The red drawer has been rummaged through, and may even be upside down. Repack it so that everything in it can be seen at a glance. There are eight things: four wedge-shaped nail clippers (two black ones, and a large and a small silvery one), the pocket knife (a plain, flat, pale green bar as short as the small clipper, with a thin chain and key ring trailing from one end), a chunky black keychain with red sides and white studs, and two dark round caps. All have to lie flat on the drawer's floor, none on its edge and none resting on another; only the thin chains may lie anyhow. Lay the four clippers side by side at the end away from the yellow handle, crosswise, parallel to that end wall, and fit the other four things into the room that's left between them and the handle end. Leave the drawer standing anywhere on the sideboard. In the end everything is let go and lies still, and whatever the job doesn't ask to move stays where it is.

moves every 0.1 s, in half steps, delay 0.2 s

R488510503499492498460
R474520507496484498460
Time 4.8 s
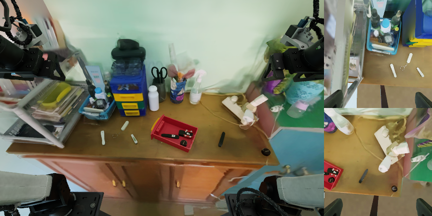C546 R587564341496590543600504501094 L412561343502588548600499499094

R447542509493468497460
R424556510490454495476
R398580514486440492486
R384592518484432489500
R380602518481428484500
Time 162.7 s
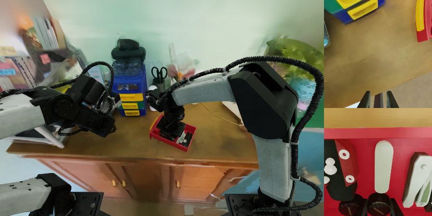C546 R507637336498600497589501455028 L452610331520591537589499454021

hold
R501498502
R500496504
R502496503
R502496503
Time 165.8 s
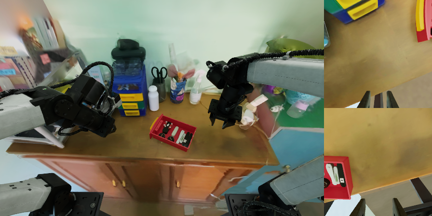C546 R553611334498600498592501460034 L452610331520591537589499454021

R511490484496494500500
R509490485
R510490486
R509490488
R509490488
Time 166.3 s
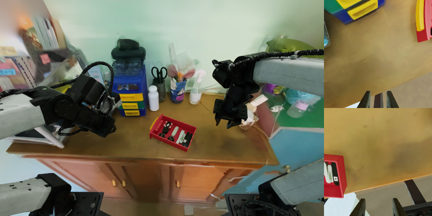C546 R555610333499600498594501465034 L452610331520591537589499454021

R510490486
R510490486
R509490488
R510490486
R510490486
R510490486
R510490486
R510490486
R507490489
R502492492
R500496496
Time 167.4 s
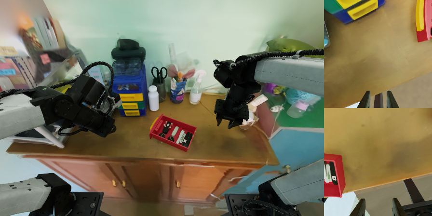C546 R556610332499600497594500465034 L452610331520591537589499454021

hold
hold
hold
hold
hold
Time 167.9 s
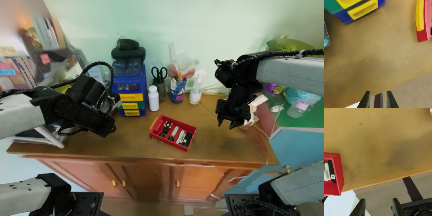C546 R557609332499600496594500465034 L452610331520591537589499454021

done
